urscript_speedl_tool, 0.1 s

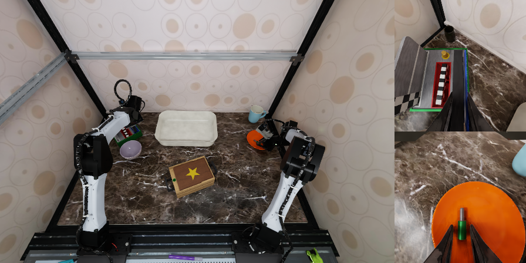R 382 773 552, -45 77 45, 70 0 71, 30. L -382 679 636, -44 72 53, 77 1 63, 21. Camera 795, 1 77 64, 100 -1 0

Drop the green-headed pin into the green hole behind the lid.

speedl(in_tool([0.000, 0.000, 0.000, 0.00, 0.00, 0.00]), a=5) # right
rq_move(173) # right
speedl(in_tool([-0.017, -0.002, 0.014, 0.00, 0.00, 0.00]), a=5) # left
rq_move(228) # left
